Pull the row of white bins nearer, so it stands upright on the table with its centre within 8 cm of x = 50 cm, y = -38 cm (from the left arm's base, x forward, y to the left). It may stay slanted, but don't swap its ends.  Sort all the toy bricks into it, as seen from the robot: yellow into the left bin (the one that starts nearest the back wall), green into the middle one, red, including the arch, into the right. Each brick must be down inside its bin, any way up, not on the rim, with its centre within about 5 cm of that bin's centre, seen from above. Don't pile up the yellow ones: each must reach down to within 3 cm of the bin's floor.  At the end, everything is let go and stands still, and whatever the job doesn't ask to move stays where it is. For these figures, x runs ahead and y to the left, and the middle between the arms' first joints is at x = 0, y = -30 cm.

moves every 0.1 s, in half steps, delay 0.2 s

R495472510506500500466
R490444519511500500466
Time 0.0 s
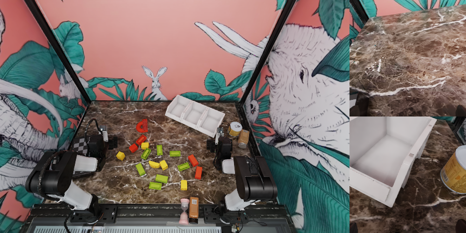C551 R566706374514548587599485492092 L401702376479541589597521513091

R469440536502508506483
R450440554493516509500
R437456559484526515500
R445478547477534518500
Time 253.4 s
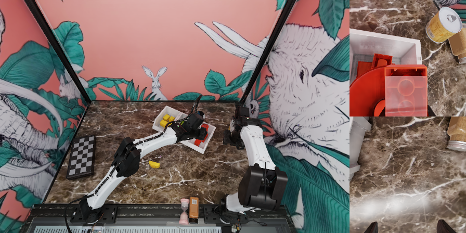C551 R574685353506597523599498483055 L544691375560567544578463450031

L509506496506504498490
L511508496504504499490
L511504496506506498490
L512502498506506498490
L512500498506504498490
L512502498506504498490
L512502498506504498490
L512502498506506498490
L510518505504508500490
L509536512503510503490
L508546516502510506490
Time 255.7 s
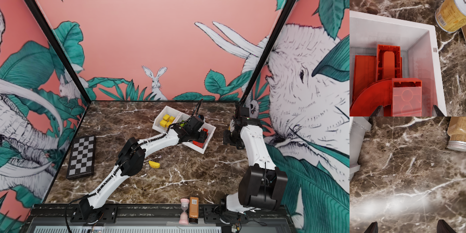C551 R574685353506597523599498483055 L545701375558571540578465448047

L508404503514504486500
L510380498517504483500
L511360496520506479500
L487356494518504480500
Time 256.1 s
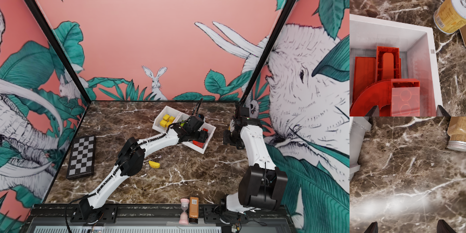C551 R574685353506597523599498483055 L545699375559570540578465448053

L460360496516504485500
L451384495513504489500
L436416501509502496500
L422452504505502502500
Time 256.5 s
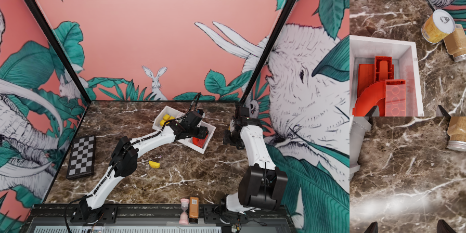C551 R574685353506597523599498483055 L542685374562565543576463446053

L411474502501502508500
L433476498502502506500
L433470498503502507500
L429466493503504507500
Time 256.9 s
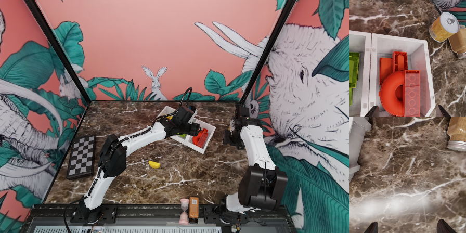C551 R574685353506597523599498483055 L530682375559568543578465448053

L413468491500504511500
L428468496501504508500
L426468498501502508500
L422478494500504511500
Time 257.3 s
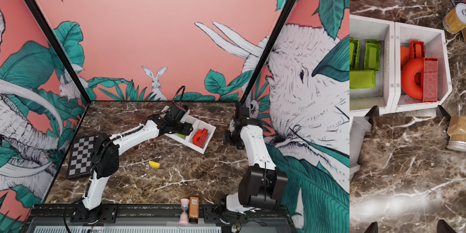C551 R574685353506597523599498483055 L519681375555573542581468450053

L410484488497504514500
L426482492500504511500
L426478492500504511500
L423482489499504513500
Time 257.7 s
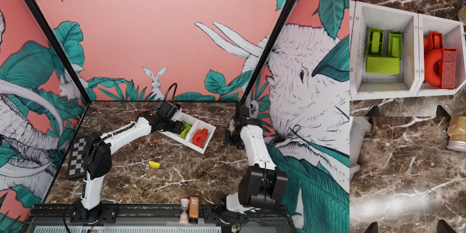C551 R574685353506597523599498483055 L507681376549577540583472452053

L410486488496504517500
L425484490498504511500
L423486489499504513500
L421488485497504514500
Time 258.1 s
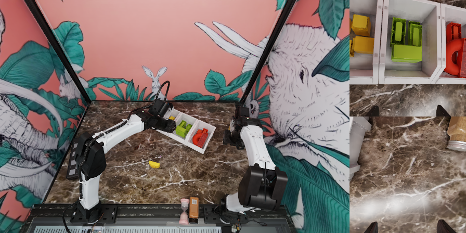C551 R574685353506597523599498483055 L496681377543582538586476455053

L411490485496504517500
L427488488496502512500
L424488486497504514500
L421492485495504515500
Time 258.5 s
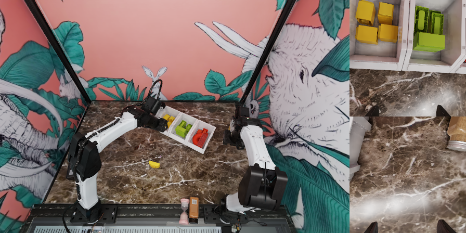C551 R574685353506597523599498483055 L484681377536586536588481457053

L407494487494504517500
L422492487497502514500
L421492485498504516500
L421492483498504516500
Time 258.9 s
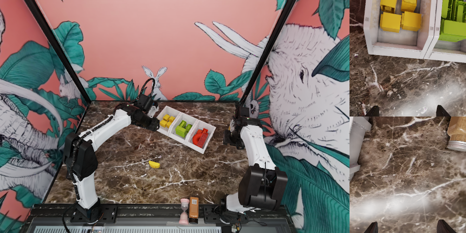C551 R574685353506597523599498483055 L472682378529590533590486459053

L407492487496504519500
L420492488498502516500
L418492489498502516500
L419494484496504517500
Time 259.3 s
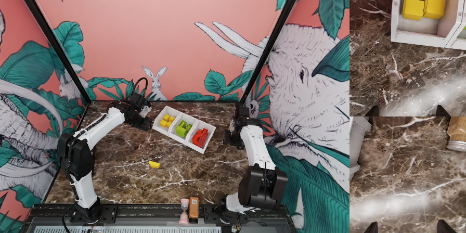C551 R574685353506597523599498483055 L461682378523593529591490461053

L408496484494504517500
L423494485497504514500
L421494485498504516500
L421496483498506516500
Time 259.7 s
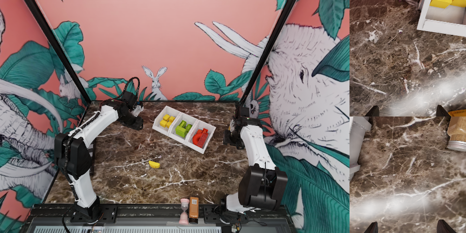C551 R574685353506597523599498483055 L449683378516595526593495463053

L409496486496504517500
L424496486497504514500
L426502486497504514500
L426510486497508514500
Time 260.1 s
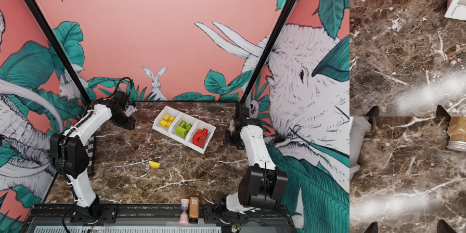C551 R574685353506597523599498483055 L437684379510597524593500464053

L440508484498508511500
R474488493500496500493 L458502486499506509500
R448476488502490499493 L483492489502506506500
R424482482501480502500 L496490489503506503500
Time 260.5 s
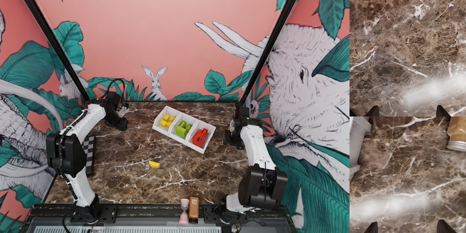C551 R574685353506597523599498483053 L425687379504598521593504464053

R413486480499474503500 L498490488503506501500
R421496479497476503500 L499490487503506501500
R420510477495472504500 L499490487
R418518476495470504500 L499490487
